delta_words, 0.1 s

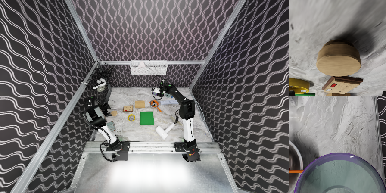R 141 743 645, -37 81 45, 15 -43 89, 64. L -374 802 442, 38 91 17, -41 0 91, 92. Camera 887, -1 78 63, 100 1 0

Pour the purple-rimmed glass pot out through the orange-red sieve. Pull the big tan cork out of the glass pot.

R left 28 up 11 away 30 tipnear 1 tipleft 19 close 11 L right 0 tipaway 0 open 1
